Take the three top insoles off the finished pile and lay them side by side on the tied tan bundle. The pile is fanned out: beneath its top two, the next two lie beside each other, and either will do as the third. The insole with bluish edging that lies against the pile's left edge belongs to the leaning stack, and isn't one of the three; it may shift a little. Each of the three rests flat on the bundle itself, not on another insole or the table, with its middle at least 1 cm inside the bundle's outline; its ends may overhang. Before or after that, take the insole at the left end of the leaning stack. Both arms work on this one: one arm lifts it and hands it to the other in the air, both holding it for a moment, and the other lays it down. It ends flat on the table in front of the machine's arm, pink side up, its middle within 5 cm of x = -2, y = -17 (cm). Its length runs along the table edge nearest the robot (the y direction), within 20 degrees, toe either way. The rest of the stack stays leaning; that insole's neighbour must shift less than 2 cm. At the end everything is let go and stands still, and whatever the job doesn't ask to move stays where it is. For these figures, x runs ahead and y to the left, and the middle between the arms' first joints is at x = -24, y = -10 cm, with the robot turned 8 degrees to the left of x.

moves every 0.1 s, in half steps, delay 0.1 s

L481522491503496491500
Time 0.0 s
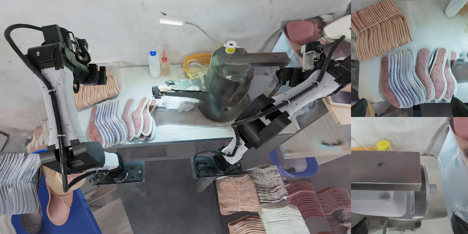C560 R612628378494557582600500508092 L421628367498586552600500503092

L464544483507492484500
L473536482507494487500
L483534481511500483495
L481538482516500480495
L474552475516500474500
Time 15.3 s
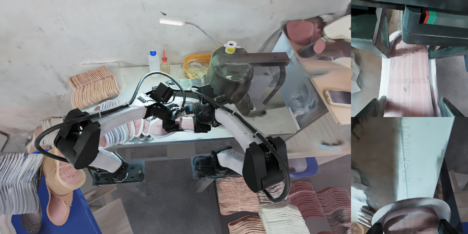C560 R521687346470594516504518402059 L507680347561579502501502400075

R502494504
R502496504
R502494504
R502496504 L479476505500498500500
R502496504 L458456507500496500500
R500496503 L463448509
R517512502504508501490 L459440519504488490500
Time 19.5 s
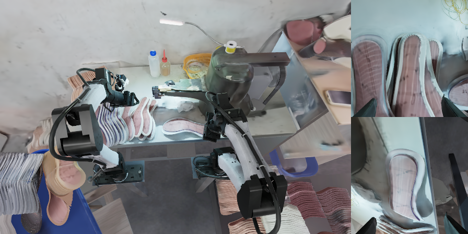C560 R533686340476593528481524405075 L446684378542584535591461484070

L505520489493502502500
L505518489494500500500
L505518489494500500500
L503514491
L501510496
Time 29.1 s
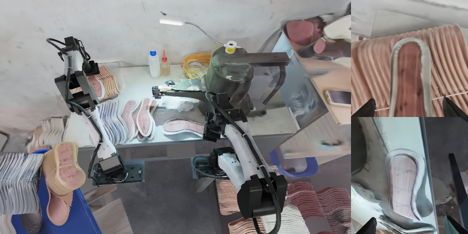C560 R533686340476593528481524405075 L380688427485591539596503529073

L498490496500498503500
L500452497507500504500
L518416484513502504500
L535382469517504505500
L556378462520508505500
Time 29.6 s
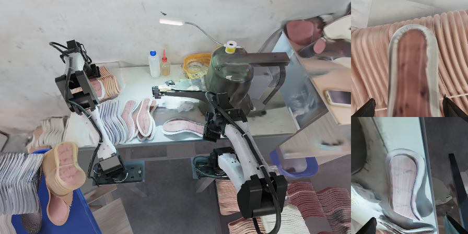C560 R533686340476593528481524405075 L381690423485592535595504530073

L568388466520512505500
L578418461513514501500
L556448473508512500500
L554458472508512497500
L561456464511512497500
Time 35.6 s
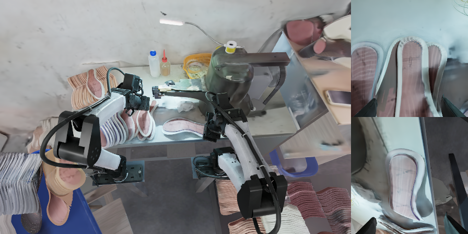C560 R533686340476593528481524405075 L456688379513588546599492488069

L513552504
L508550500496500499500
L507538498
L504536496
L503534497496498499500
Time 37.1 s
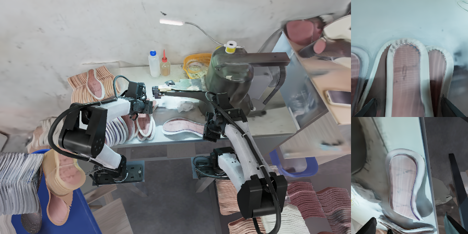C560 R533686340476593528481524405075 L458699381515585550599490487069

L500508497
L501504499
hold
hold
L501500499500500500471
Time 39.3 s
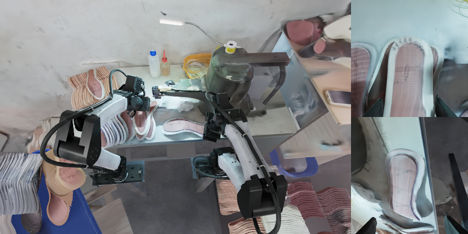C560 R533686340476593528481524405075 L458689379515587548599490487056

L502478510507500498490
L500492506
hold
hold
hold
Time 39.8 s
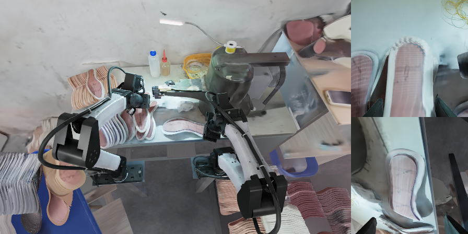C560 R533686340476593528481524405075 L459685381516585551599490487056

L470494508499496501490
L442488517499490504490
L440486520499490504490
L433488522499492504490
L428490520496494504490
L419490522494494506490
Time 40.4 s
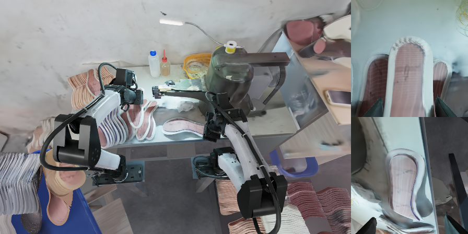C560 R533686340476593528481524405075 L448681384511584553599491494056

L447500516494498506490
L447506516493498504490
L438508516492498503490
L419504522493494504490
L444508516493498504490
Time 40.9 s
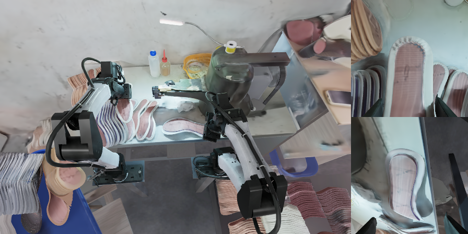C560 R533686340476593528481524405075 L434677389505585553600493501056

L447510516493498504490
L437512517492498503490
L419510522492494503490
L441512516493496502490
L444514516493498502490
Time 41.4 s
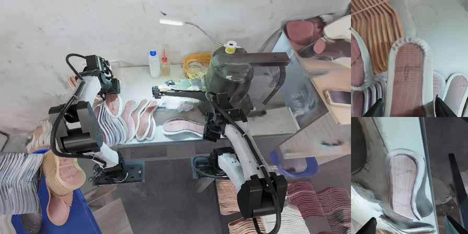C560 R533686340476593528481524405075 L420675394499585552600496507056

L437514517493498502490
L419516522492494503490
L441520513492498503490
L442522514493498502490
L435520516493496502490
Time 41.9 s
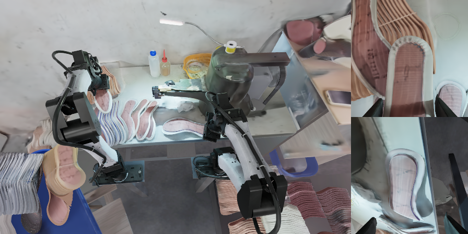C560 R533686340476593528481524405075 L407673398495586551599499512056

L419522522493494502490
L441524513492496500490
L441528513492498500490
L435526516492496500490
L417528521493494502490
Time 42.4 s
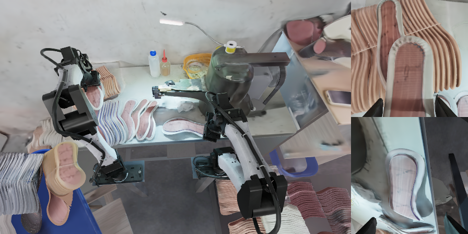C560 R533686340476593528481524405075 L394673402491586550599501517056

L439530511492496500490
L441532513492496500490
L434530514492496500490
L416532519493494502490
L437536509492494500490
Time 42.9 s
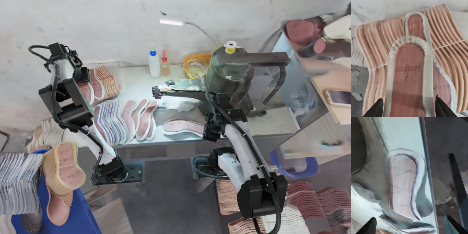C560 R533686340476593528481524405075 L380673407486586549597503522056

L438538510492496500490
L434536514492494500490
L416536519492492503490
L424562513490492502490
L439584511490494502490
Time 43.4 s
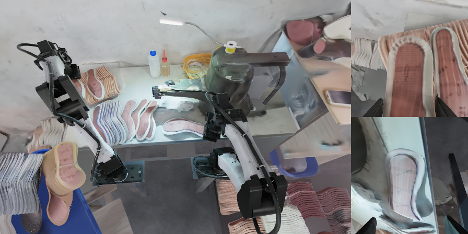C560 R533686340476593528481524405075 L366674412483586548596504527056

L471596511490500499490
L489592514492502500490
L496574507492502500490
L500568497490502499490
L500566489489500497490
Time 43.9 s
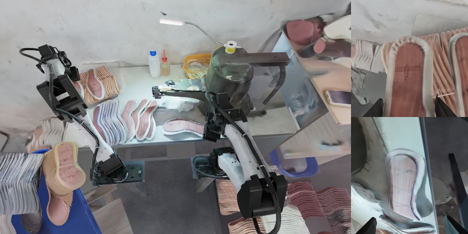C560 R533686340476593528481524405075 L361682417481585549596505528056

L501566487487500496490
L502564486487500496519
L502562486487500496519
L502560486487500496514
L501560484487500496500
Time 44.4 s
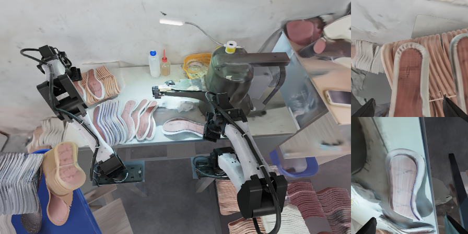C560 R533686340476593528481524405075 L360683417481585549596505528073

L502552486489500497500
L501534490493500499500
L500486494500500503500
L499446499509500505500
L518412487513504507500
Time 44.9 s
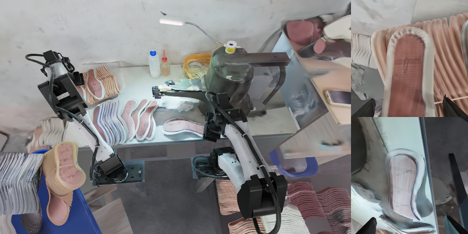C560 R533686340476593528481524405075 L361691415483588544596505527073

L536380474517506508500
L557376469518510504500
L573390473517514500500
L588426474510518493500
L572456483505516491500
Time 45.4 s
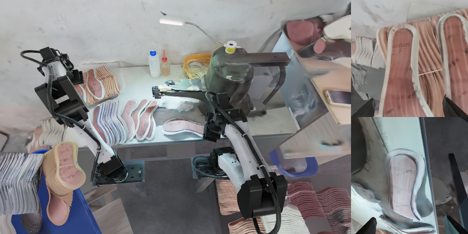C560 R533686340476593528481524405075 L368679408483586548597506524073

L573464481505516489500
L580458474507516487500
L595450469507518487500
L573446484511516491500
L573450481511516491500
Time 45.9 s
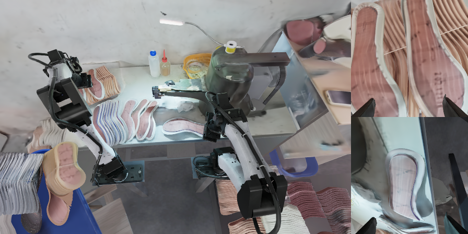C560 R533686340476593528481524405075 L382679403493589546599500516073

L579462473508516488500
L595466466508518486500
L574460480508516488500
L573462478510516487496
L579470473510516487500
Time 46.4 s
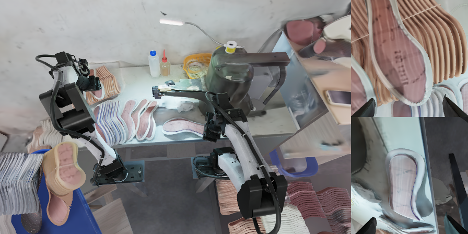C560 R533686340476593528481524405075 L395678397502589546599494508073

L594474465508518486500
L573468478508514488500
L570468478510514487500
L577476471508514486500
L594480462508516483500
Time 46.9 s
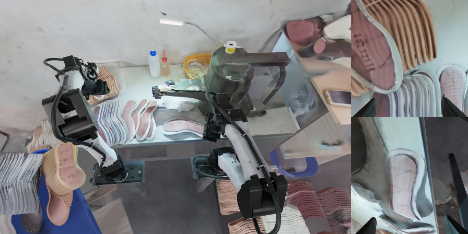C560 R533686340476593528481524405075 L408679391512589545599487499070

L572472477508512486500
L570470478508512486494
L577476474507512484494
L594482462507514481500
L570476473507510484500
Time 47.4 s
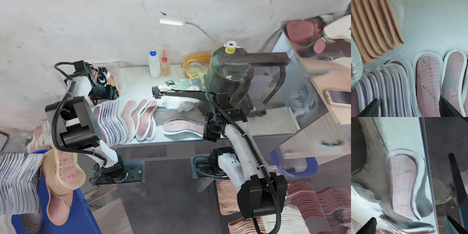C560 R533686340476593528481524405075 L422680385521588542598481490065

L569476474508508483500
L576478473507510481500
L592482464505514480500
L567476478508508483500
L567478478508508483494
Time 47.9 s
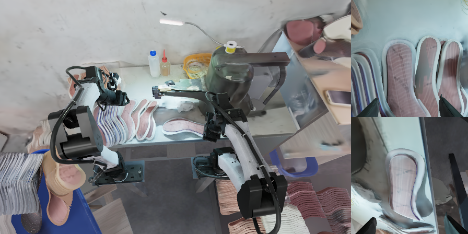C560 R533686340476593528481524405075 L436681378531587538595474481065

L574482474507510481494
L587484467505512480500
L566480477505508483500
L551488485504504484500
L541500492504504487500
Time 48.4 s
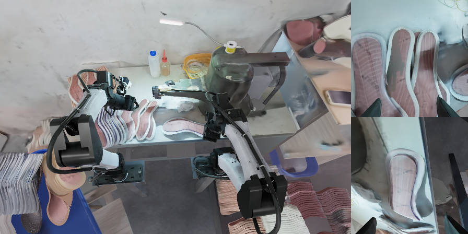C560 R533686340476593528481524405075 L447683373539585536591469475059

L541506489501506487500
L535502492500504489500
L530502495501504490500
L525504497500502492500
L521508495497502492500
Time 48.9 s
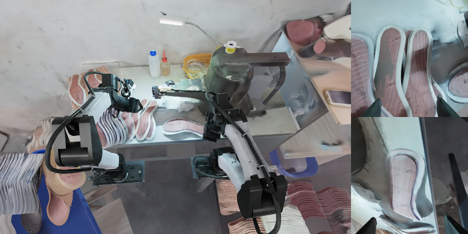C560 R533686340476593528481524405075 L452686372542584535590467471059

L520510497497502492500
L518510498497502492500
L520508497497502492500
L520504497497502492500
L517498497500502492500
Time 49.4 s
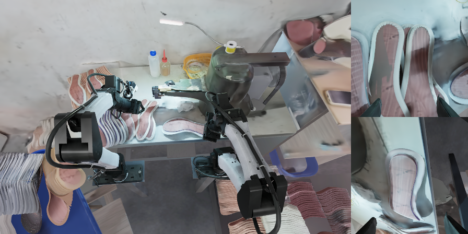C560 R533686340476593528481524405075 L453689372542584533590466471059

L514494497500500492500
L514492497500500492500
L514490497500500492500
L514492497500500492500
L513492498501500493500
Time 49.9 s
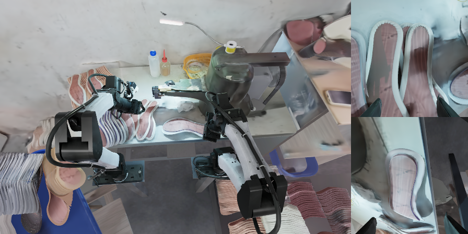C560 R533686340476593528481524405075 L454690372543584532589465471059

L510492498
L506492500
L501494501
L499494501
L499494501
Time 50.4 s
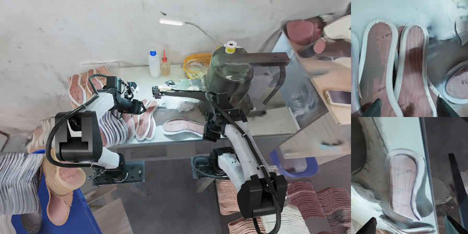C560 R533686340476593528481524405075 L456690372546583532588462471059

L499494501
hold
hold
hold
hold
L507510507506506503484
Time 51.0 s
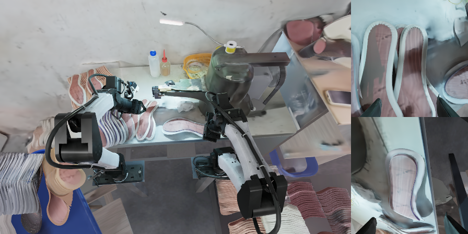C560 R533686340476593528481524405076 L456689372546583533588463471059

L517518514513510504484
L524530512514512505475
L523538505512512508482
L517540502507510510492
L508538500502506510500
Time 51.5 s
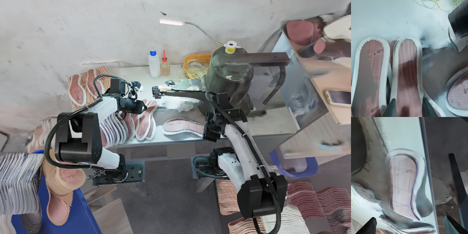C560 R533686340476593528481524405076 L460691375548578540586467461027

L500540497497504509500
L497540494496502507500
L497538494493502507500
L497538494493502507500
L498536496494500506500
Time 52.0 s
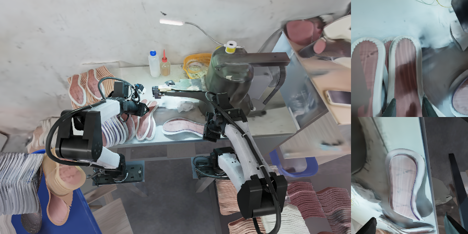C560 R533686340476593528481524405076 L462694375548578541586469459027

L497536494494500506500
L497532494494500506500
L494526494494500506500
L496522496494500506500
L494520497494500506500
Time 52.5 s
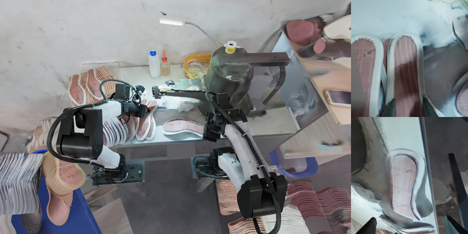C560 R533686340476593528481524405076 L462697375548578541585469458027

L494520497494500506500
L494520497494498506500
L496514499496500504500
L497508500
L497504500
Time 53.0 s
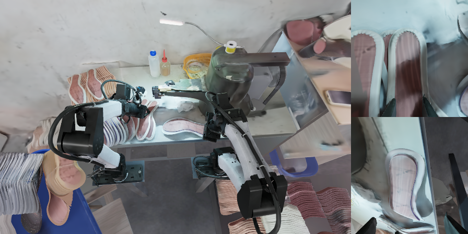C560 R533686340476593528481524405076 L462699375546580539586470459027

hold
hold
L499500501500500500516
L499500501500500500516
L490500504500498500526
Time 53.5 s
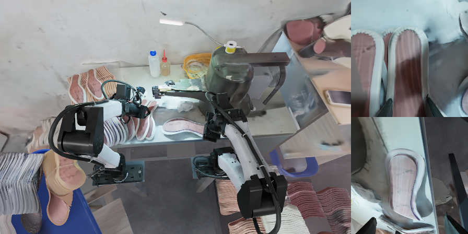C560 R533686340476593528481524405076 L462699375547580539586470458038

L479502508500494503519
L485504505499496504520
L487508502497496506512
L486508500497494506506
L484508502497494506500
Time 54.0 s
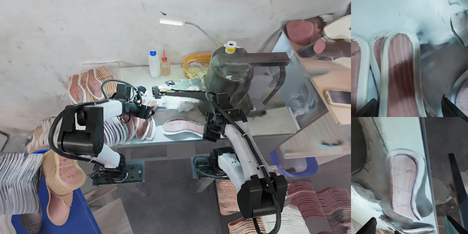C560 R533686340476593528481524405076 L464698375550578538584468456070

L492510506502496507493
L499510510506496506493
L503514514510498504500
L507518510507500501500
L510524504506500500500
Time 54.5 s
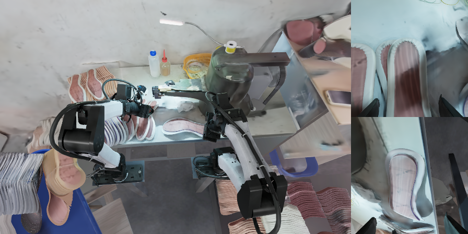C560 R533686340476593528481524405076 L463699378548577543585473454064

L508524500504500498500
L504522493
L500520489
L500516486494498500476
L498516487494498500476
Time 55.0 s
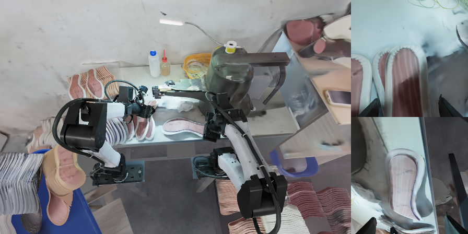C560 R533686340476593528481524405076 L465701380548574546584475452059

L500512489494498500486
L500512489494498500486
L500512489494498500486
L501500496496492496490
L506488503496486490490
L506480500493480485490
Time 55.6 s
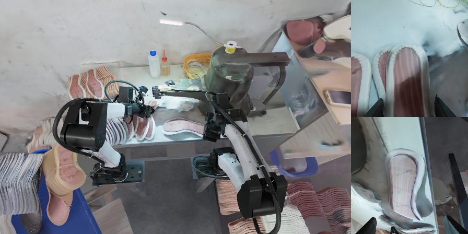C560 R533686340476593528481524405076 L465701380548574547584475453055

L504472496491476480490
L490444493494478483490
L474414495498484487490
L487398502505494491490
L506386520515504493490
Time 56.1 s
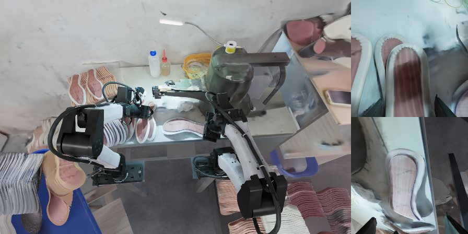C560 R533686340476593528481524405076 L463698375547577543588466466055

L515402528521506492490
L513426527518506492490
L510446521514504494490
L510450521514504494490
L509448522515504493490
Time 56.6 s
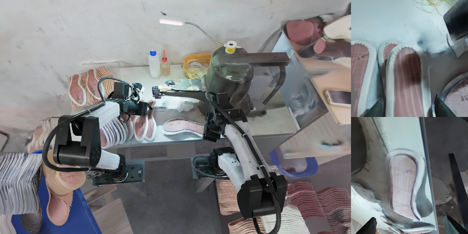C560 R533686340476593528481524405076 L463691375547576544588465466055

L509448522514504494490
L508456518513504495490
L506472511508504497490
L503490503
hold
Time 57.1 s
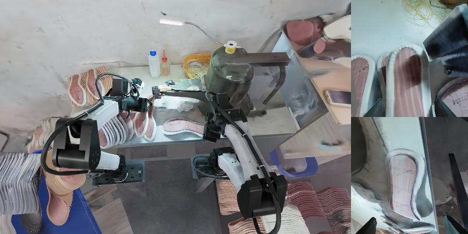C560 R533686340476593528481524405076 L464685378550572548586465463055

hold
hold
hold
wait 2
L475494518500490503490
L451486537499482504490
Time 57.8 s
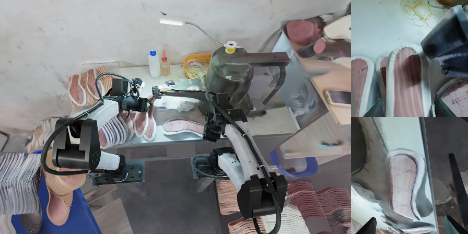C560 R533686340476593528481524405076 L464685378550572548586465462055

L450486538500480506490
L443494542497478509490
L436502544490476510490
L426500554490470513490
L422498559492470514490
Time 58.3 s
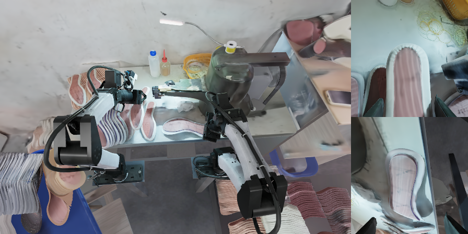C560 R533686340476593528481524405076 L455678386543572554590468471055

L419502559492468514490
L418506557490468513490
L418510557490468513490
L418512557490466513490
L417514556490466513490
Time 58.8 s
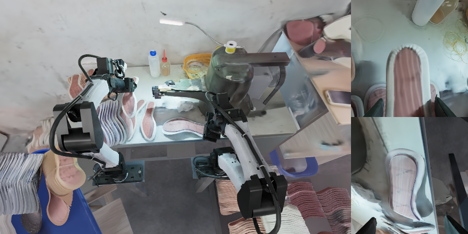C560 R533686340476593528481524405076 L442674399529575559596474485055

L415518555489466512490
L414520556490466510490
L415524555490466510490
L415526555490466510490
L414530553489468512490
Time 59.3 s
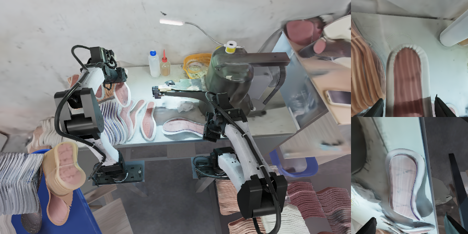C560 R533686340476593528481524405076 L428673412515578561598480501055

L412532552489468512490
L412534552489468512490
L412534552490466510490
L412534552490466510490
L411538550490466510490
